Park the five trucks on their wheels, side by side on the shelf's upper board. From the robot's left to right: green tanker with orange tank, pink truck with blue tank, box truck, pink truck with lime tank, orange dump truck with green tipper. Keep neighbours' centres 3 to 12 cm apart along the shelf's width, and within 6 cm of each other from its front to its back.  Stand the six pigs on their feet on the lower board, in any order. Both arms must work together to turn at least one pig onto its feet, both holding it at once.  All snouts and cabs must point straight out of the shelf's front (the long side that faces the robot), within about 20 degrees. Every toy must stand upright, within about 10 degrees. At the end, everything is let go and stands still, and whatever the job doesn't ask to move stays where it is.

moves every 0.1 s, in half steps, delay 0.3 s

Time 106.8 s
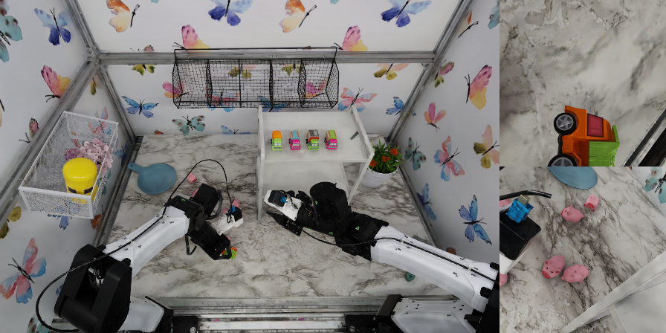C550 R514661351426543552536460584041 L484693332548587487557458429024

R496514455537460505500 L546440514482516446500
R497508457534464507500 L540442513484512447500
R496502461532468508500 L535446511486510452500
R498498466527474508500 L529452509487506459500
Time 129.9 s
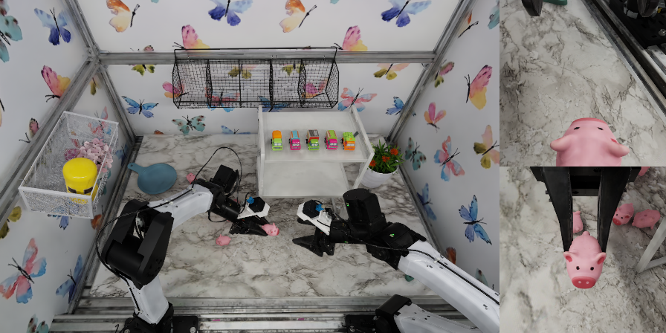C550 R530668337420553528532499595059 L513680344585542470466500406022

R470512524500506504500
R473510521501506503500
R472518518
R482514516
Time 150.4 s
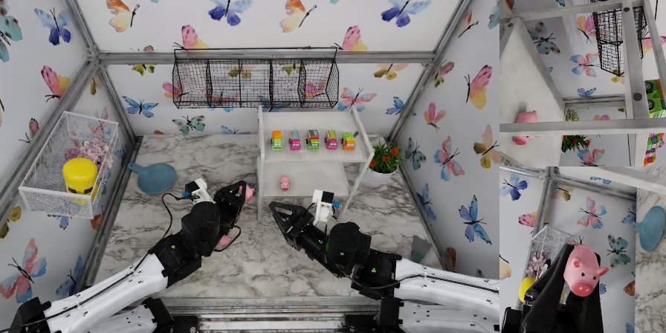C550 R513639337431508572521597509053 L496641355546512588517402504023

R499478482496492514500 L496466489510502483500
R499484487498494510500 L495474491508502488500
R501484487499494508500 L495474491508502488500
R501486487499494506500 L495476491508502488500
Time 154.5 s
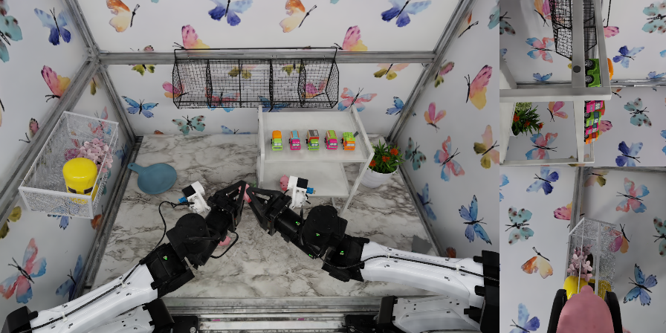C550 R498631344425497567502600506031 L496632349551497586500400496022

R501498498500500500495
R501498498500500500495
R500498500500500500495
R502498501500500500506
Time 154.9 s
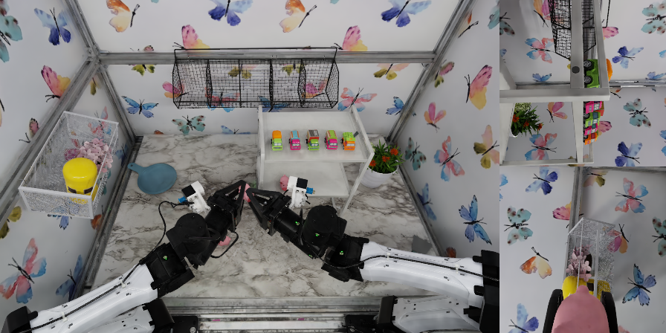C550 R498632344425497567502600506026 L496632349550496586499400496022

hold
hold
R501520498498500486500 L498486499502500486500
R501540498494500469500 L495470498507500470500
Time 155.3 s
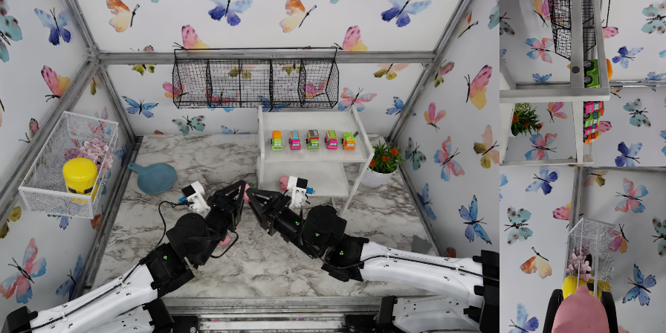C550 R498632344425497567502600506026 L496632349550496586499400496022

R503540499496500459500 L495472498507500459500
R507544499495500452500 L493476497506500452500
R509546500495502447500 L493480497506502448500
R510546498493502447500 L491478496506502448500
R512546499493502447500 L492478494507502446500
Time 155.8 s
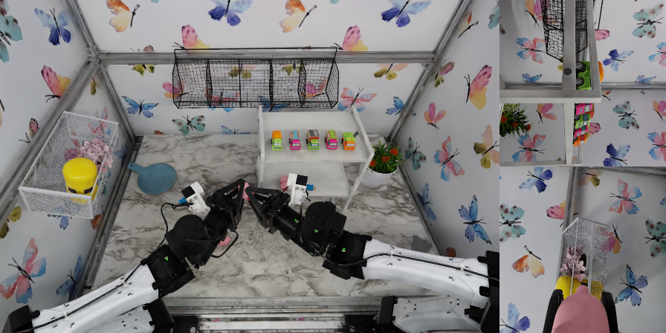C550 R498630344426502567510599508026 L496631350549492587491400495022

R512546497493502447500 L488480492507502446500
R512546499495502447500 L485482493505500445500
R512546499495504447500 L483482495505500445500
R512546499496504446500 L481484494505500445500
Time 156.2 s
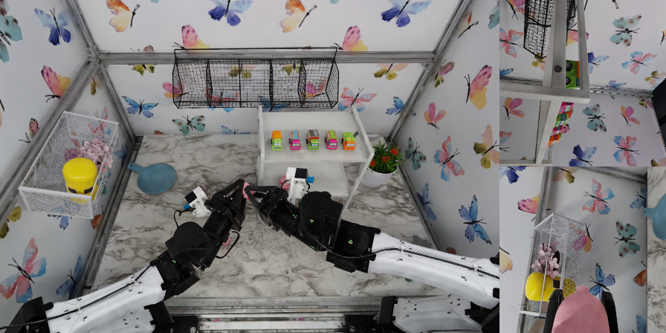C550 R498630344427516566528596508026 L496631350547481586472404494022

R513544499496504446500 L480484496505500445500
R509536500496504450500 L485494495502500451500
R506530501497504457500 L490504498500502456500
R500522500498502466500 L495512498497502468500
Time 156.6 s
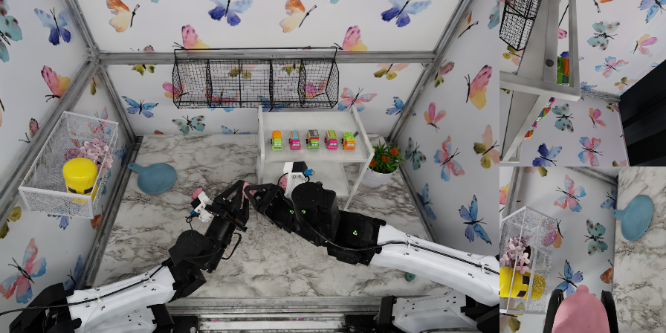C550 R498630344432532566549587509026 L496631349542470586451413493022

R496514500498502475500 L501520498496502479500
R496514498498502484500 L499516497497502488518
R499514497498502490500 L502518496497504492518
R499516497498502495500 L500516496497504497511
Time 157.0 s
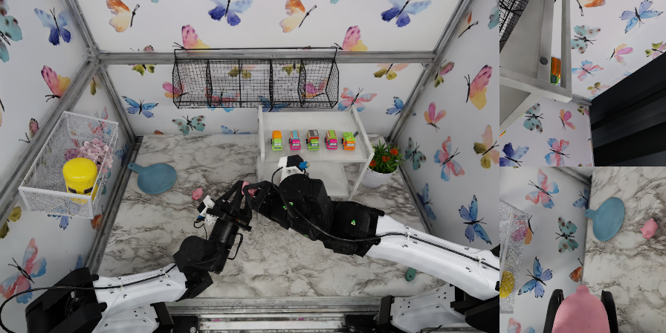C550 R498630344438541567561579509026 L496631350536464586439421493022

R502518501498502495500 L497514497
R502516501498504495500 L497514497
R502516501498504495500 L499516497
R502516501498502495500 L490516487498500499500
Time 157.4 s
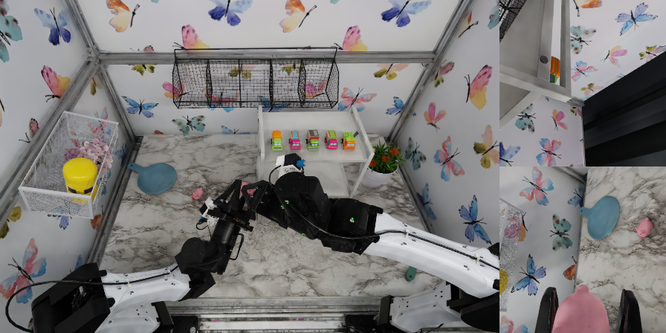C550 R498629344439543566564577509026 L497631350535463586436424493039

R501514503 L483514475500496500500
R510506502502504495500 L482518466501496507500
R521498503510506493500 L483516464505494513500
R530500507515506491500 L490520474508494526500
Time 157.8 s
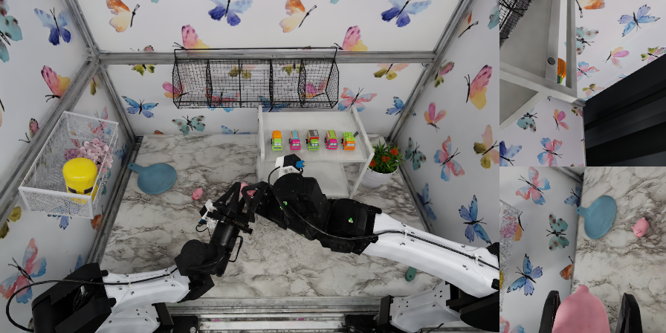C550 R498631344440544566565575508026 L496634349536464586436424495039

R537504510517506486500 L496522485511492535500
R544510515520508485500 L499522502514490543516
R546508520523508484500 L506522511515488550516
R546514525523508482500 L512526523515488555509
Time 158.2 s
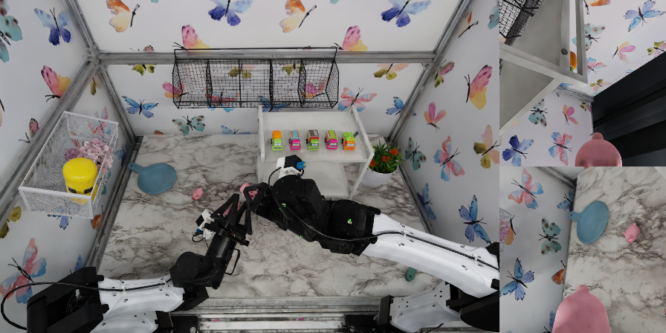C550 R500632344443545569568572509026 L495637343538465586441420494039

R544514528523508482500 L514530532515488559500
R547514532523510482500 L516532538514490561500
R548512530524510480500 L516528538514492561500
R549510528524510480500 L516522538514494561500
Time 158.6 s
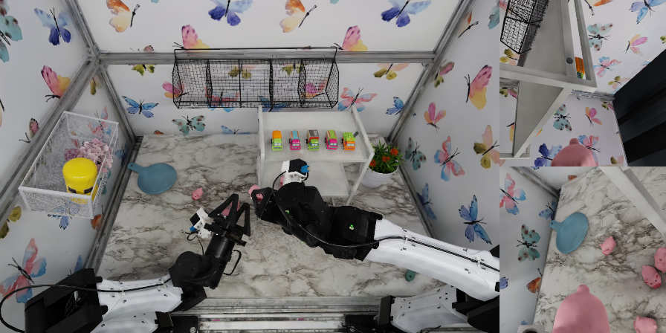C550 R505636346450545574576564513026 L495640345539468586458411486054

R550510526522510479500 L516520538514494561500
R551510527522510481500 L515524540514496561500
R554512526520510480500 L513528541513496560500
R555512524521510478500 L507530543512496562500
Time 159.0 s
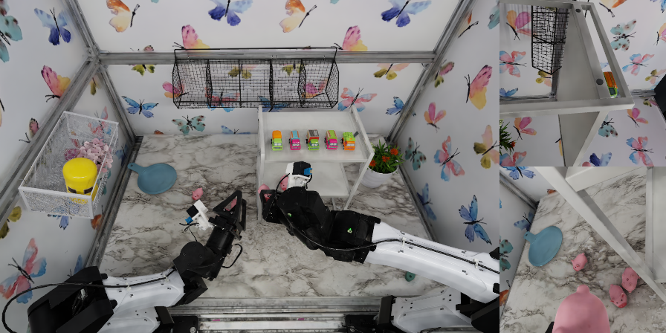C550 R510641350458544580584553515026 L495646351542475587484403479054

R553512524521512478500 L505528542513498560500
R552514521521512478500 L503530543511498560500
R554514522519512478500 L501534542510500561500
R555514520519510478500 L498536543508502561500
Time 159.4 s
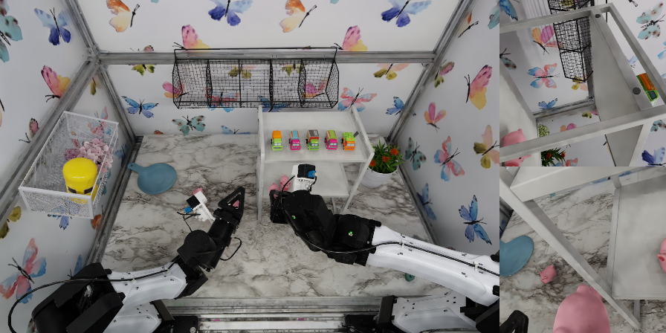C550 R517646353467542584590541515026 L494651357544483588512404475054

R555512518519510478500 L494536543508502561500
R557512514517510477500 L490540542507504562500
R557512514516512479500 L488542541507506562500
R557512514514512478500 L484542541505508562500
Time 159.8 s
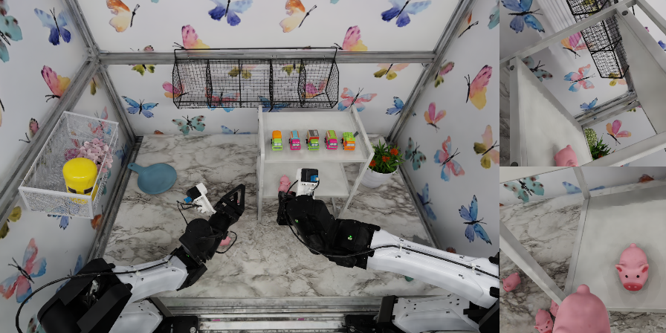C550 R524651356476540589595527513026 L492657364545493589538411474054

R558514513515512476500 L482544540505508562500
R557516510513512475500 L477544538505510562500
R558516508513512475500 L475548537504512561500
R560514507513512475500 L469550536504516561500
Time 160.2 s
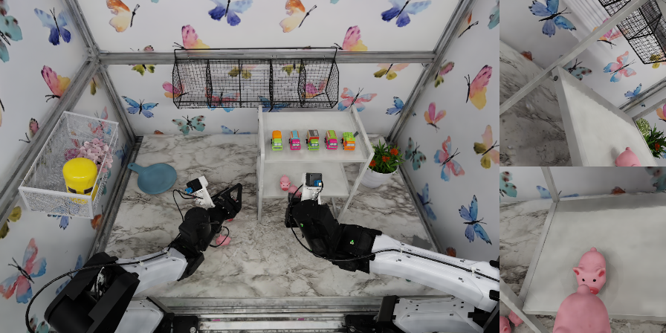C550 R532655358486537592599512510026 L487665372545506589563428473054

R560514507512512477500 L465550535502518560500
R559518504510512478500 L460552530503522558500
R555522500507510479500 L459554528501524557500
R539516500506508487500 L452554525500526555500
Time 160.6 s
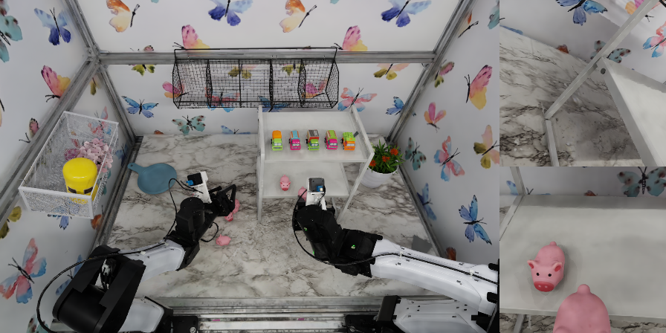C550 R539659359494535594600499506026 L481673377545518588578445471054

R526506501505506494500 L446552522501526553500
R516496503504504500500 L463532514503522538500
R514494502 L463532510502524536500
R513496501 L456532511502524534500
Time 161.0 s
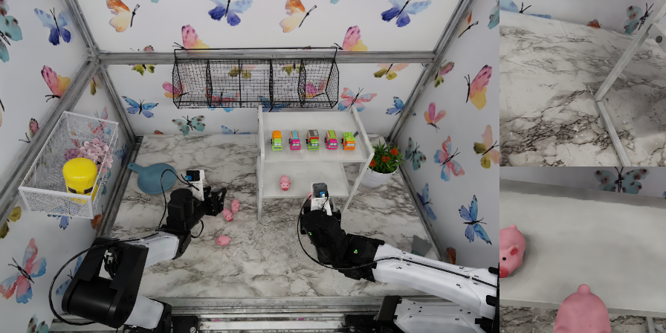C550 R545663359501533594599488503026 L472682381544532584588466467054

R513496499 L453528512502520529500
R511498500 L446532509500522529500
R507500499 L448530503501524527500
L444528503501524527500
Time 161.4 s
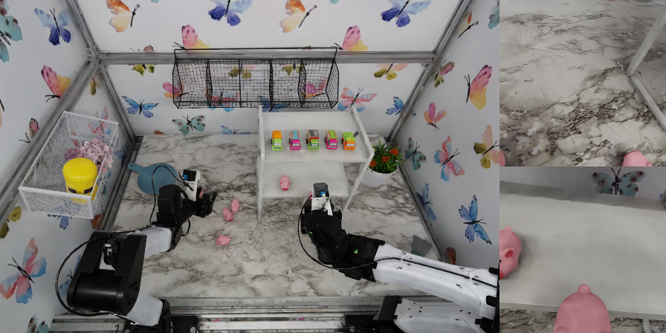C550 R546663359502532595599488502026 L463688383544541580590480461054

L467518501503520519500
L477512498502520514500
L477510497503518512500
L470508500504514511500
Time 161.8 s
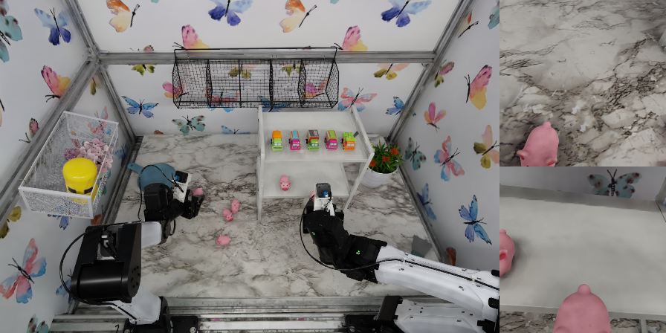C550 R547663359503532595599489501026 L453693384544547577589490455054

L473506501503514508500
L480504500504512506500
L484502502504512506500
L485502500502510505500
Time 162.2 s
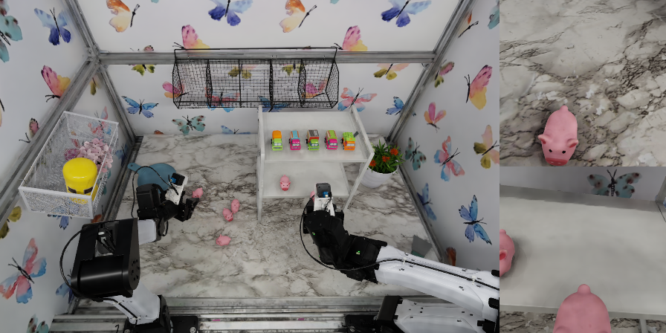C550 R547663359503532595599489501026 L449696383545549574587495450054

L484502502502510505500
L483502503502508505500
L486500502501508503500
L491498500502508501500
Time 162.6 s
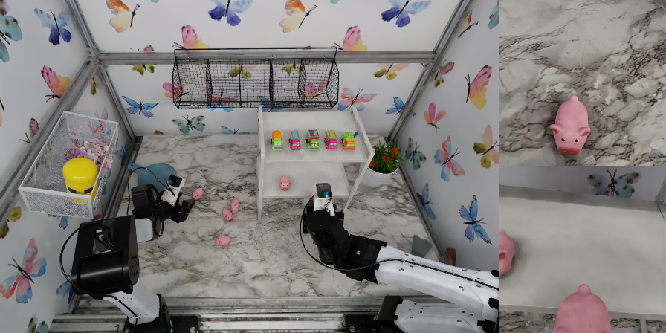C550 R547663359503532595599489501026 L446697383546550573585498448054

L495496502502506501500
L499496502
L498496504
L498496504
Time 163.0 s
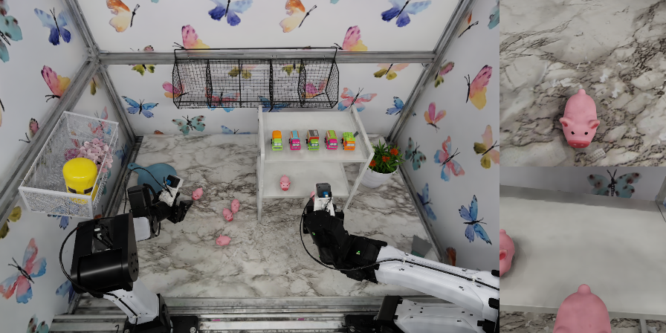C550 R547663359503532595599489501026 L444698383546551573584500446054

L498496504
L499496502
L499498502
hold
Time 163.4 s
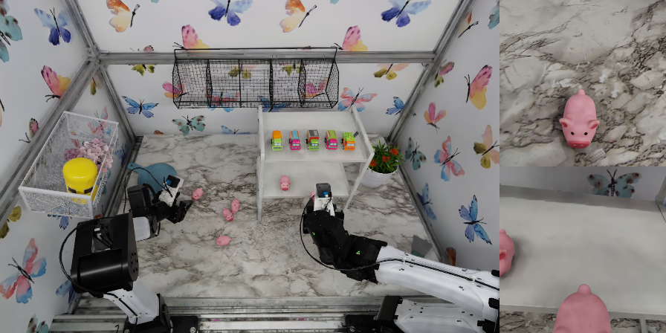C550 R547663359503532595599489501026 L444698383547550573584500446054

hold
hold
hold
R489494524503498503500 L500506520506498501500
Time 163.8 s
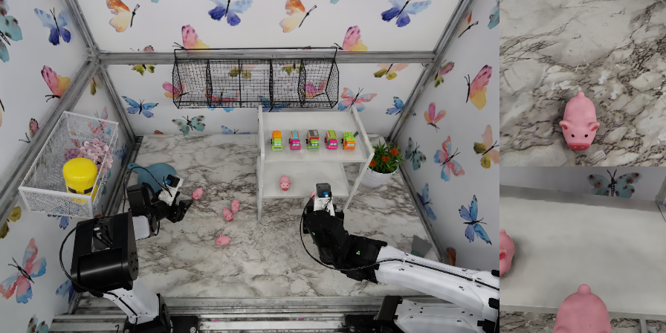C550 R547663359503532595599489501026 L444697383548550572583500445054

R477490547506496507500 L500510539512496503500
R478498574506498507500 L507530547510496502500
R478504584504498506500 L515538550506494501500
R477492566504496506500 L513522539506494501500
R476488559506496507500 L514518537506494501500
